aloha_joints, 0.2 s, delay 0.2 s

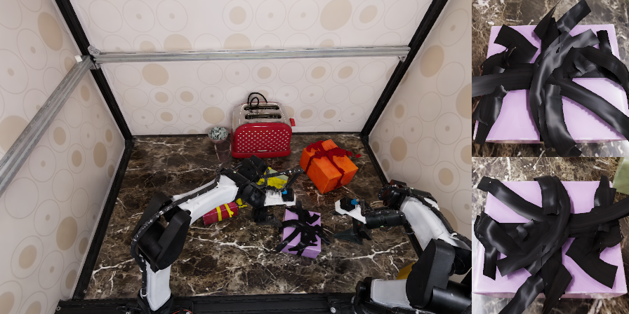R joints -21 77 50 -72 -47 -101, 211 -253 137, 16 73 -67, 97 -23 -1, 71. L joints -42 108 82 -37 42 52, 251 -73 137, -19 -72 -66, -97 25 1, 71. Camera -121 77 877, 64 -2 -77, -3 -100 0
[-0.732, 1.890, 1.423, -0.644, 0.731, 0.910, 0.73, -0.361, 1.336, 0.876, -1.261, -0.823, -1.756, 0.74]

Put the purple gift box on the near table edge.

[-0.730, 1.938, 1.320, -0.498, 0.726, 0.913, 0.72, -0.360, 1.392, 0.749, -1.078, -0.826, -1.757, 0.73]
